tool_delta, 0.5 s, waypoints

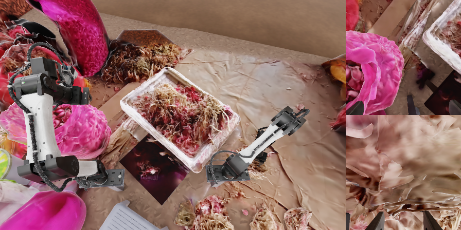R 511 1098 283, 11 90 -43, 84 -32 -44, 43. L -401 595 428, 0 89 46, 100 -1 1, 94. Camera 1244, -1 86 50, 100 1 0

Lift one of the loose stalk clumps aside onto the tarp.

R500473519507489495494 L500500500
